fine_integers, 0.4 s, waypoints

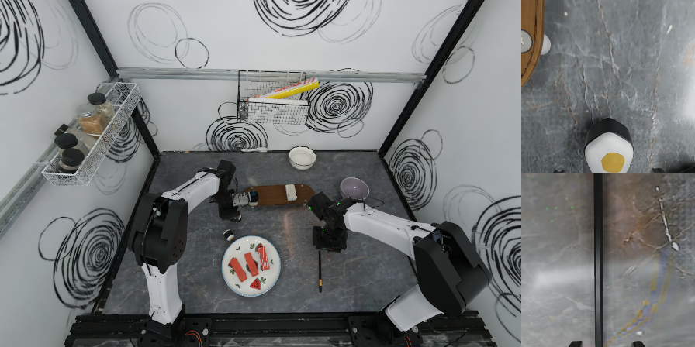R 234 -167 43, -2 -1 -100, -16 -99 1, 31. L 367 152 49, 4 -24 -97, -98 -18 0, 49. Camera -57 67 800, 64 -2 -77, -1 -100 1
23446,-16676,4326,31235,-2534,-360,3070,36666,15235,4949,22740,-19039,2815,4944

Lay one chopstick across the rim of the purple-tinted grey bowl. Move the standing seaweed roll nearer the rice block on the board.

24367,-16213,2106,31332,-2537,28,3028,36622,14823,2992,22571,-19242,2950,5000
